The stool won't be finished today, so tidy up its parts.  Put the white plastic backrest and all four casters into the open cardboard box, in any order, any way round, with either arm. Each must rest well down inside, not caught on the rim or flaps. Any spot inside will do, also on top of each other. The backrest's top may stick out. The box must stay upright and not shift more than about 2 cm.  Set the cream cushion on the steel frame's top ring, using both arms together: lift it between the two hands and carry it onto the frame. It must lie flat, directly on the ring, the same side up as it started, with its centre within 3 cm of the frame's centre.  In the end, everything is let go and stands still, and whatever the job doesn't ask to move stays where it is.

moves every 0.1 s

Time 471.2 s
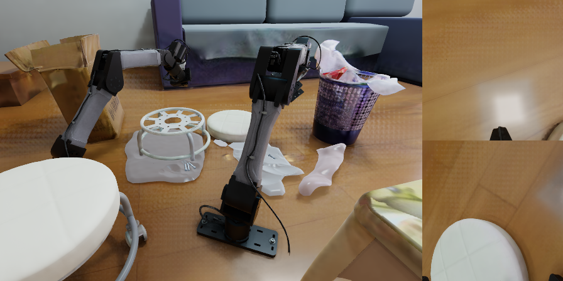C530 R575572466505570571563553443092 L471580521524567571597479486000

R484527537503509519500 L538513520508527496500
R488524531503508516500 L533508518508524495500
R490529528502511517500 L534512517509526495500
R493532528501513519500 L536515516510528495500
R498538527500516520500 L538517516513531495500
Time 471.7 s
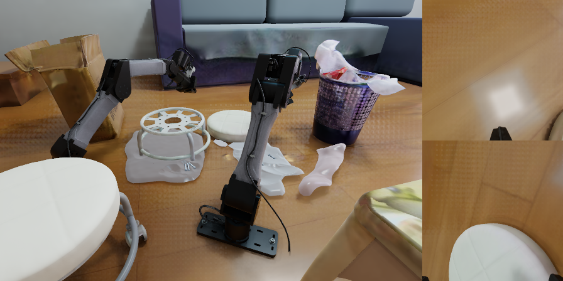C530 R572582474501571571542564436092 L481590525540565565591481462000

R501545525499518521500 L539520514514532495500
R503543521498518520500 L536519511515533494500
R505538518499518518500 L536514510517533493500
R505531513499514513500 L532509506517531493500
R504526509500511509500 L529506503516529493500
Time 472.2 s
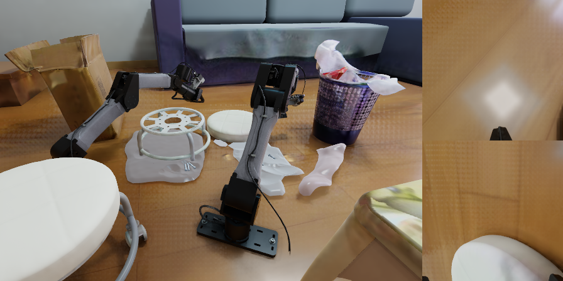C530 R573597478499573568514567428092 L491604527558560555575486435000

R502521505500507505500 L525504497512524493500
R501523500499505503500 L521503493508520494500
R500526496497503502500 L516505488504516496500
R500523494497502501500 L514508485500513497500
R501518495 L512514483497511498500
